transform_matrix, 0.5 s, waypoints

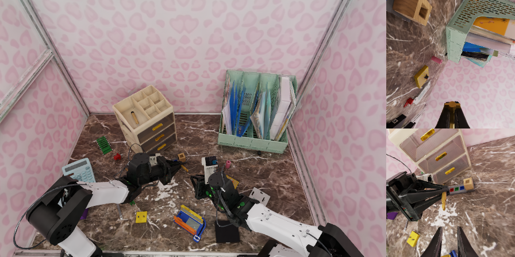R 264 -53 163, 68 58 -46, 39 -81 -44, 23. L 335 13 141, 51 -81 -30, 44 -6 90, 8. Camera -103 -57 912, 63 2 -77, 1 -100 -1
right matrix: 0.628 0.388 0.675 0.264 -0.122 -0.808 0.577 -0.053 0.769 -0.444 -0.460 0.163; gripper: 0.023
left matrix: 0.740 0.440 0.509 0.335 0.590 -0.059 -0.805 0.013 -0.324 0.896 -0.303 0.141; gripper: 0.008

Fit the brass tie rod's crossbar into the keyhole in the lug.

right matrix: 0.440 0.513 0.737 0.275 -0.061 -0.802 0.594 -0.042 0.896 -0.307 -0.322 0.169
left matrix: 0.739 0.440 0.510 0.335 0.590 -0.059 -0.805 0.014 -0.324 0.896 -0.303 0.141; gripper: 0.000
